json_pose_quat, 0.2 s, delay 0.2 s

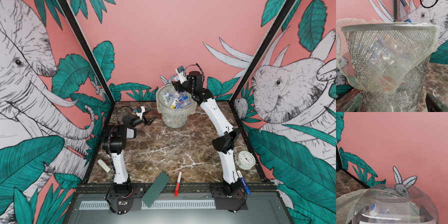R 565 -2 398, 83 50 -23, 54 -83 15, 60. L 451 164 196, 43 -89 15, -90 -43 0, 78. Camera -101 61 890, 63 -1 -78, -1 -100 0
{"right": {"position": [0.565, -0.002, 0.398], "rotation": [0.119, -0.736, -0.267, -0.610], "gripper": 0.060}, "left": {"position": [0.451, 0.164, 0.196], "rotation": [0.403, 0.553, -0.348, 0.641], "gripper": 0.078}}

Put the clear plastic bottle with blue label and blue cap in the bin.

{"right": {"position": [0.568, -0.002, 0.413], "rotation": [0.121, -0.723, -0.258, -0.630], "gripper": 0.054}, "left": {"position": [0.455, 0.167, 0.190], "rotation": [0.408, 0.560, -0.345, 0.633], "gripper": 0.079}}
